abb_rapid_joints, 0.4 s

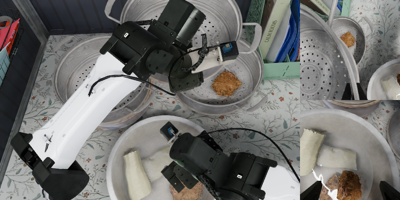R joints 62 80 55 -30 14 11, 203 -4 136, 46 38 -80, 70 -71 7, 92. L joints -42 117 134 -73 3 41, 358 -37 282, 37 -43 -83, -93 -18 -32, 9. Camera 3 1 793, 48 11 -87, 6 -99 -10
T_ROB_R: MoveAbsJ [61.9,79.9,54.9,-30.0,13.9,11.2], vmax, fine, tool0;
T_ROB_R: g_MoveTo 91.9;
T_ROB_L: MoveAbsJ [-42.4,117.2,134.1,-73.2,3.2,40.6], vmax, fine, tool0;
T_ROB_L: g_MoveTo 9.5;

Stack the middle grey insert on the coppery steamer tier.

T_ROB_R: g_MoveTo 92.8;
T_ROB_L: MoveAbsJ [-39.8,111.2,129.1,-74.2,-11.7,16.0], vmax, fine, tool0;
T_ROB_L: g_MoveTo 0.0;
